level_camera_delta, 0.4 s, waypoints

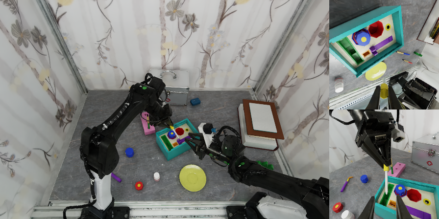R 107 676 390, -81 15 57, 59 17 79, 32. L 25 668 452, 54 84 -4, 83 -53 16, 13. Camera 881, 0 78 63, 100 0 0

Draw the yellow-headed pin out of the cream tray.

R497492498501498501499 L502481486495499493487
